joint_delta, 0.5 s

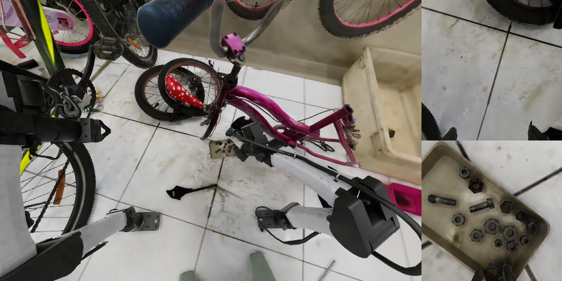R joints 27 87 49 -24 -4 -18, 307 -140 64, 38 28 -88, 71 -70 9, 15. L joints 12 78 99 -85 7 12, 276 351 307, 46 -2 -89, -2 -100 1, 58. Camera 50 -2 715, 42 -2 -91, -2 -100 1

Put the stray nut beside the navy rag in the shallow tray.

R494571513508481474485 L500500500500500500501
